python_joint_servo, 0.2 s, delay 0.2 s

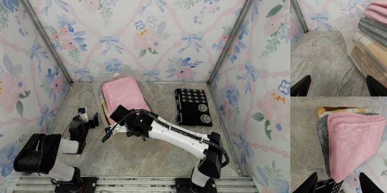R joints 64 96 94 -57 26 -55, 247 33 239, 59 22 -78, 72 29 63, 68. L joints -1 88 14 59 -6 1, 369 311 96, 96 8 -28, 7 -100 -2, 91. Camera -116 -47 881, 63 0 -78, 1 -100 0
right.servo_j([1.111, 1.682, 1.638, -0.987, 0.458, -0.959])
right.gripper.move(0.068)
left.servo_j([-0.024, 1.540, 0.243, 1.025, -0.109, 0.018])
left.gripper.move(0.091)

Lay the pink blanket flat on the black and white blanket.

right.servo_j([1.023, 1.795, 1.602, -0.783, 0.396, -1.041])
right.gripper.move(0.069)
left.gripper.move(0.092)
